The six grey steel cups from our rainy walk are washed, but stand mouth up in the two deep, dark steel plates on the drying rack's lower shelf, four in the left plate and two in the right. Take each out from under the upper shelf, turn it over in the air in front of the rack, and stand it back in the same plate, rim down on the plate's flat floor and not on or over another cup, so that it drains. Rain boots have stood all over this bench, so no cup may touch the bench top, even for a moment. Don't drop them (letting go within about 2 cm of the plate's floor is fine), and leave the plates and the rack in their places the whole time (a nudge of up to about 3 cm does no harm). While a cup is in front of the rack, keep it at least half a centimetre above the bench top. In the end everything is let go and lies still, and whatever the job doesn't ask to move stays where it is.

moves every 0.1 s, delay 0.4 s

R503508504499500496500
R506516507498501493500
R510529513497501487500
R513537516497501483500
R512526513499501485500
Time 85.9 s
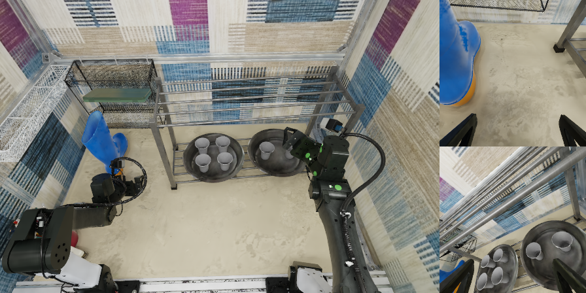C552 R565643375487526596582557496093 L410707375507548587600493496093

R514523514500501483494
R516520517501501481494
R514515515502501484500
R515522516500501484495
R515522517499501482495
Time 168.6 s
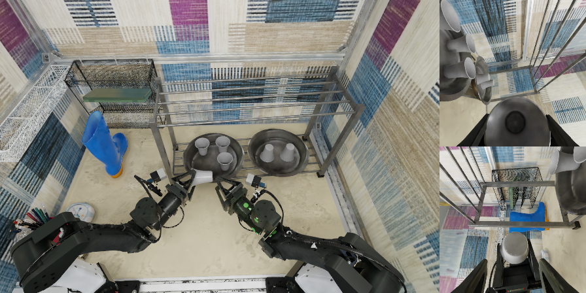C552 R499670347431495572495600502061 L481668353559490580505401484060

R494500507
R488499512
R488497512
R488486513504500503500
R489480511506500505500 L500502500
R488481512506500505500
R489482511505500504500 L501502500
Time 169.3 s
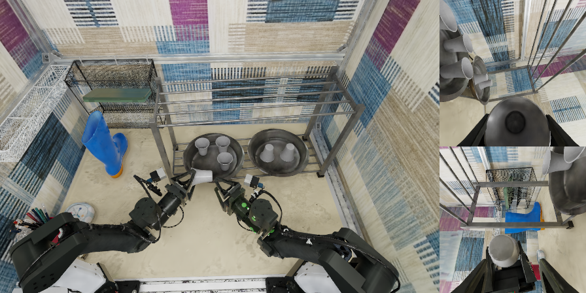C552 R498674348431500572499600498061 L481667353559488580504402483060

R492482508505500504500 L504502498
R492482508504500504500 L506502496
R491484508504500504500 L506502496500503501500
R490485509504500503500 L506501496500503501500
R491487509503500503500
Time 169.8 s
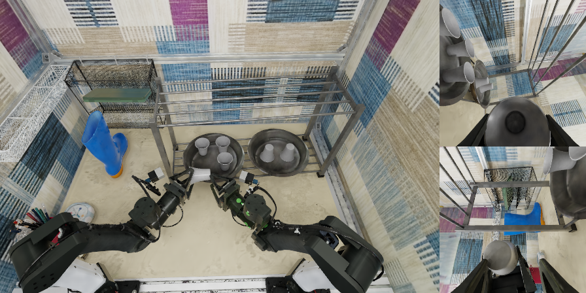C552 R494674352431499572498600499061 L479667354557488582504401483060

R494489506503500502500 L497500503
R496489504503500502500 L496499504
R497489503503500502500 L496499504
R497489503503500502500 L496499504
R497489503503500502500 L496499503
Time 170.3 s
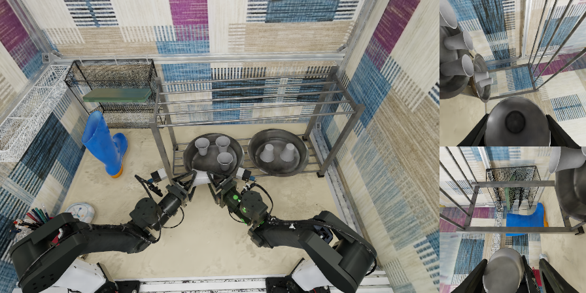C552 R492672354430498572497600500061 L482668352561489579504401483060

R497489503503500502500 L497499503
R498490502503500502500 L498499502
R499493501
R500496500
R500498500
hold
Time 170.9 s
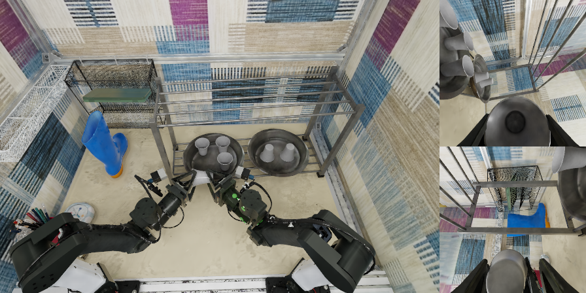C552 R491671355430497572496600501061 L481668352560489579504401483060

hold
hold
R500500500500500500494
R500500500500500500494
R500500500500500500488
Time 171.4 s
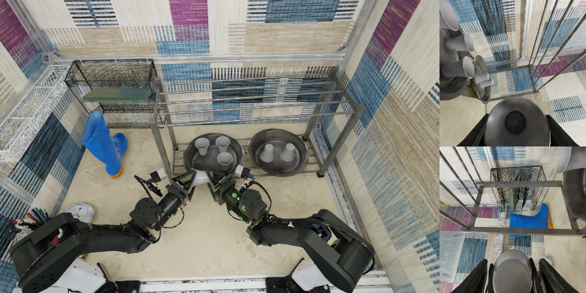C552 R491669355430494572495600503061 L481668353560489579504401484060

R500500500500500500488
R500500500500500500488
R500500500500500500488
R500500500500500500488
R500501500499500500488
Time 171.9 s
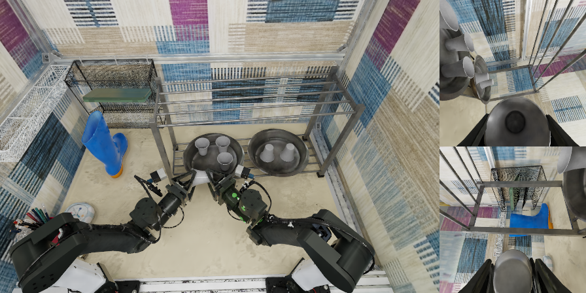C552 R491669355430494572495600503049 L481668353560489579505401483060

R500501500499500500488
R500501500499500500494
R500501500499500500494
R500501500499500500494
R500501500499500500504
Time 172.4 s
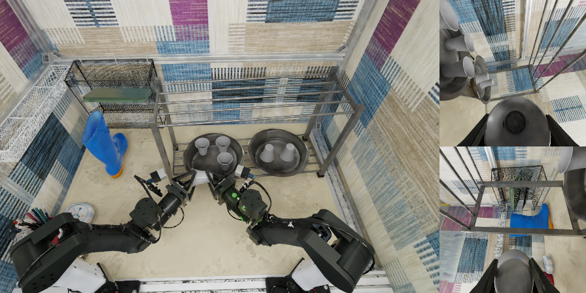C552 R491669355431494572495600504036 L481668353560489580505402483060

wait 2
L500499500500500500527
L500499500500500500527
L500500500500500500517
R500497500 L500502500
R501496500 L500502500
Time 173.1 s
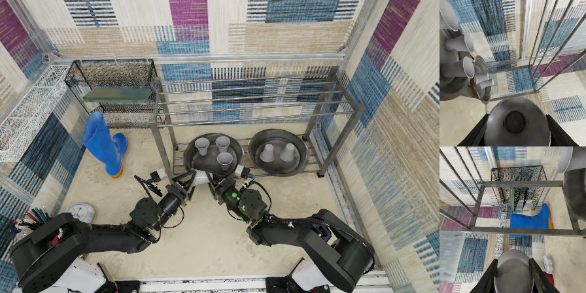C552 R491669355430494572495600503036 L481668353560489580505402483065

R501496500 L500503500
R501496500 L494494492501500498500
R501496500 L488484485503500496500
R507487501505502499500 L482487477503500497500
R514481502508504497500 L479496474
R516491508508508488500 L482501476501500499500
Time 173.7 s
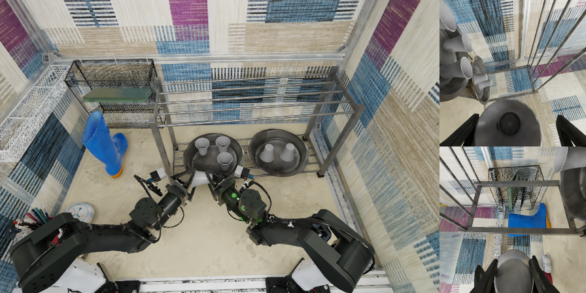C552 R491670355430496572496600502036 L481667353560488579504402483086

R513502513507510481500 L485504480500500499500
R506509515506510475500 L494518490497500503500
R504509517506511473500 L501531498493500507500
R502521518504510470500 L504531501493500507500
R500534519501508469500 L504526500494500506500
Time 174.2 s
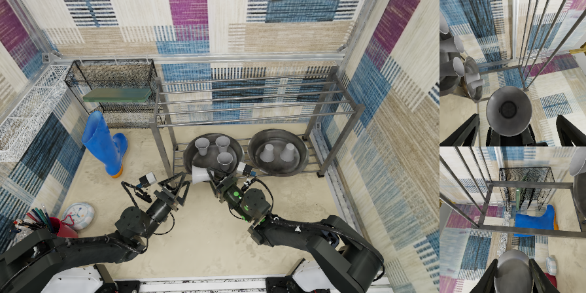C552 R493664355431491572496600509036 L474661345559482579499402478087

R499539519500507467500 L502519498496501505500
R497540519499507465500 L501516498497501504500
R498533518500506465500 L500516498497500504500
R498526517501505465500 L500516499497500504500
R499525517501504465500 L500513499497500503500
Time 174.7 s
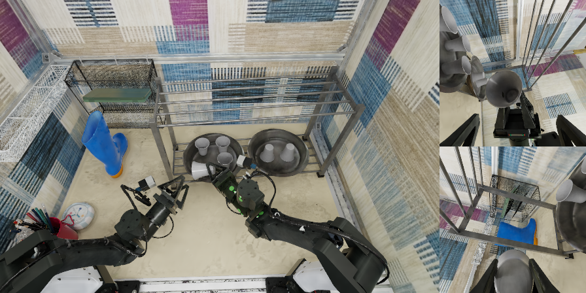C552 R493665360438502578522597515036 L474665344558485580501402480087

R500528517500503464500 L501508499
R500529518499502463500 L501505499
R500529520499502463500 L500504499
R499529522498501463500 L500503500
R499530522497500463500
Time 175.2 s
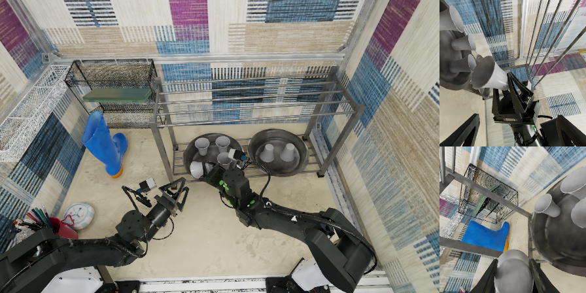C552 R491672368449523583558581513036 L474668344559488580503402482087

R500531524496499463500
R501532525495498463500
R502533526494498465500
R504534525494497466500
R506536523493497469500
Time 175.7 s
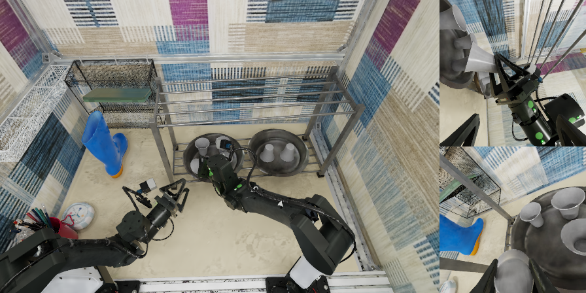C552 R488677377462540583583554513036 L474669344559489580504401483087

R508536521493497471500
R509536517493498475500
R509534513494498479500
R510531510494499482500
R510525507495500486500
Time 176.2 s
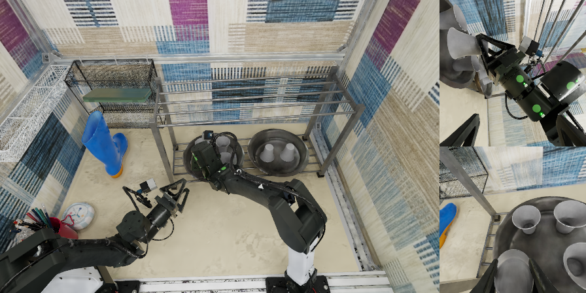C552 R483683387472553580595526516036 L474669344559489580504401484087

R510522506497500490500
R510521504497501492500
R510521504498501493500
R509523504498501493500
R509523504498501493500
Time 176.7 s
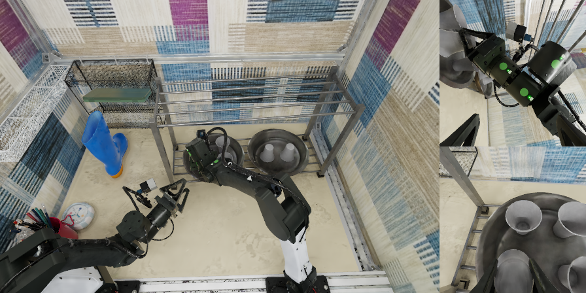C552 R482691392481562576598508518036 L474669344559489580504401484087

R509522505498501494500
R509520505498501495500
R509517504499502495500
R508514503499502496500
R508513503499501496500
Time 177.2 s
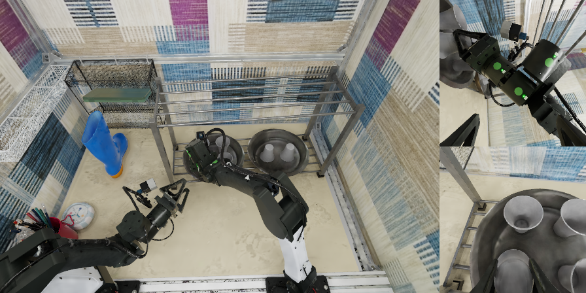C552 R482694392482563575598505519036 L474669344559489580504401484087

R508514503499501496500
R508514502499501496500
R508514502498501496500
R507511500498501497500
R504508499
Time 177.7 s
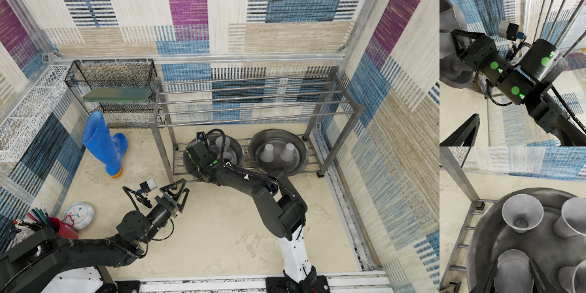C552 R483695393483563575598504519036 L474669344559489580504401484087

R503504498
R501502498
R501501499
hold
hold
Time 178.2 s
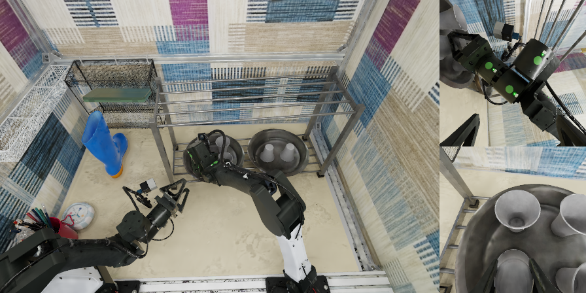C552 R485698394485564575598501518036 L474669344559489580504401484087

R500503499
R500506499
R500506499
R499504500
R498501501501500500526
R498499501501500501526
R498499501501500501517
R498499501
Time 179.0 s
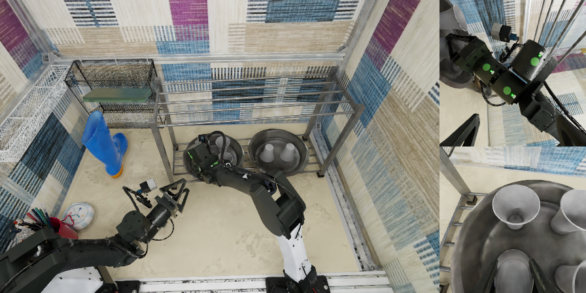C552 R485700393486566574598500518036 L474669344559489580504401484087

R498499501
hold
R499478500502500502500
R500456499504500504500
R501448498504500504500
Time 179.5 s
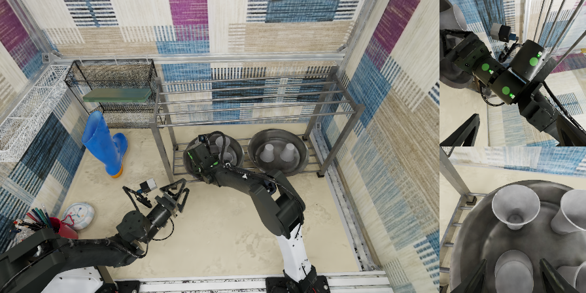C552 R485700393486565575598500518062 L474669344559489580504401484087

R501439497505500505500
R507436494506499505500
R513441490506498504500
R526454488506495503510
R536468487506493502510
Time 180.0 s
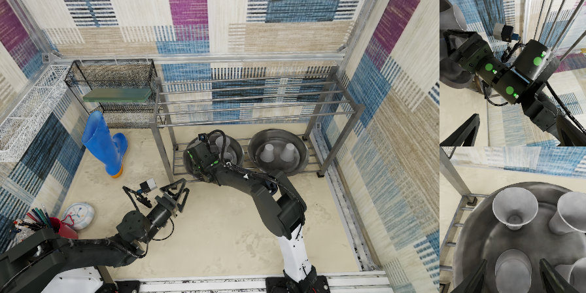C552 R485696393486565575598500518062 L474669344559489580504401484087

R544481489506492501514
R542484492507490502509
R522482494507491503505
R515479495509489505500
R513478495511489506500
